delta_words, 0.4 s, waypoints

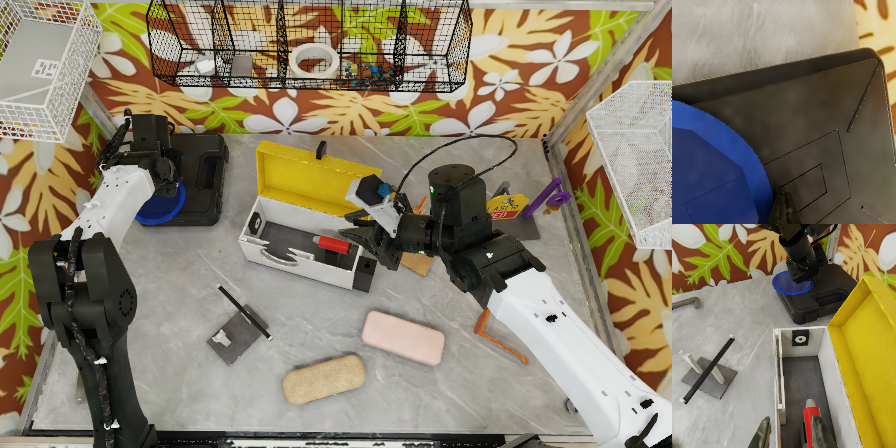R 28 562 284, -85 43 32, 35 1 94, 26. L -378 763 522, -27 81 52, 23 -47 85, 0. Camera 834, 1 89 46, 100 -1 0

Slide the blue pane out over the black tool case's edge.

R right 0 tipaway 0 close 1 L right 3 up 10 near 20 tipnear 5 cw 1
